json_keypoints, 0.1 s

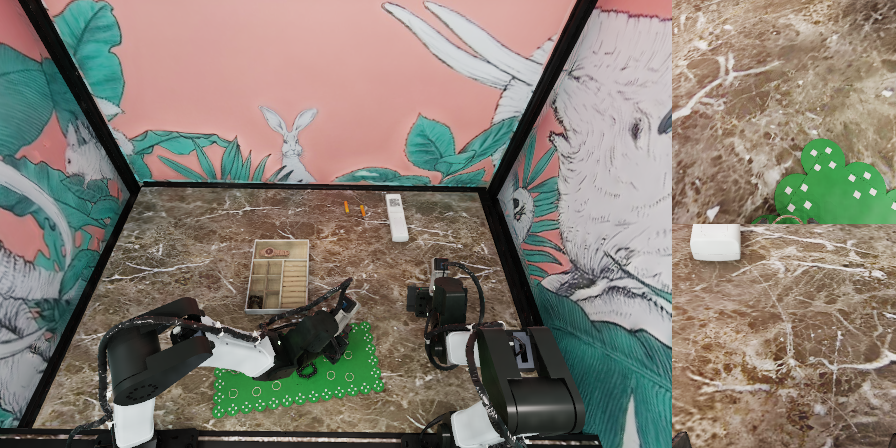R 356 -312 57, 83 -10 -55, -7 -99 8, 91. L 256 -92 40, 57 -57 -60, -70 -71 1, 18. Camera -111 -60 884, 63 -1 -78, 1 -100 2
{"right": {"points": [256.3, -300.1, 122.7, 359.5, -257.3, 52.2, 352.0, -367.3, 61.2]}, "left": {"points": [187.6, -24.3, 111.3, 242.7, -105.8, 40.0, 269.3, -78.7, 39.6]}}

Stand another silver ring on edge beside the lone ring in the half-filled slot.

{"right": {"points": [256.4, -300.1, 122.8, 359.7, -257.3, 52.4, 352.1, -367.3, 61.4]}, "left": {"points": [222.8, -10.3, 146.5, 272.2, -84.2, 64.1, 294.5, -59.0, 61.8]}}
